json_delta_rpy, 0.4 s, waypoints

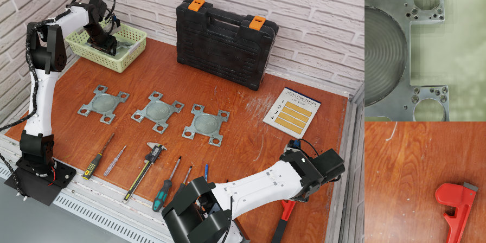R 197 -397 121, 41 8 -91, 18 -98 0, 55. L 529 392 59, 31 -4 -95, -10 -99 0, 44. Camera -236 -295 882, 55 25 -80, 42 -91 0

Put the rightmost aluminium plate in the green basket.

{"right": {"position": {"x": 0.1, "y": 0.0, "z": 0.1}, "rotation": {"roll": 0.0, "pitch": 0.0, "yaw": -0.1}, "grip": 0.61}, "left": {"position": {"x": 1.9, "y": 1.1, "z": 2.9}, "rotation": {"roll": 0.3, "pitch": -0.5, "yaw": 0.2}, "grip": 0.71}}
